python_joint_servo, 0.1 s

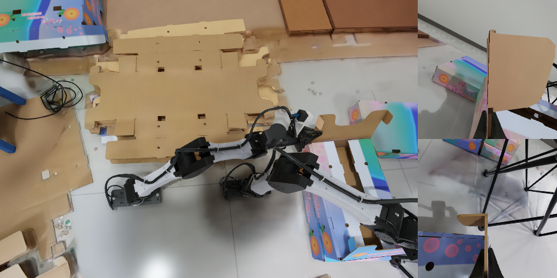R joints -124 95 91 -31 -15 -38, -236 -658 296, -22 -80 -55, -92 -1 38, 3. L joints -76 145 116 35 10 -28, 143 -476 236, 6 -99 10, -89 -1 45, 3. Camera -151 -29 1017, 36 -6 -93, -8 -100 3
right.servo_j([-2.168, 1.664, 1.583, -0.535, -0.264, -0.658])
right.gripper.move(0.003)
left.servo_j([-1.327, 2.532, 2.018, 0.606, 0.181, -0.489])
left.gripper.move(0.003)

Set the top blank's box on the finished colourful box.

right.servo_j([-2.165, 1.673, 1.539, -0.496, -0.252, -0.659])
right.gripper.move(0.000)
left.servo_j([-1.324, 2.578, 2.073, 0.580, 0.200, -0.486])
left.gripper.move(0.000)
